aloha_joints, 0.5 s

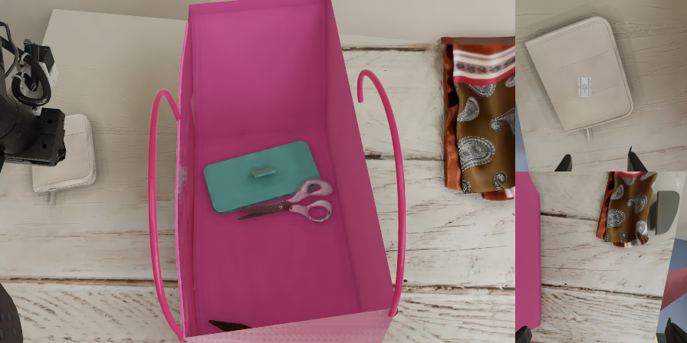R joints -13 78 99 -84 -6 -12, 281 -257 303, 47 4 -88, 10 -99 1, 92. L joints 10 113 95 -63 6 20, 405 323 103, 19 -6 -98, -10 -99 4, 35. Camera 56 36 802, 42 1 -91, 2 -100 0
[0.172, 1.965, 1.655, -1.096, 0.110, 0.344, 0.38, -0.223, 1.356, 1.734, -1.472, -0.101, -0.214, 1.00]

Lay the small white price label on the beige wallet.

[0.174, 1.916, 1.649, -1.093, 0.110, 0.347, 0.40, -0.223, 1.356, 1.734, -1.472, -0.101, -0.214, 1.00]
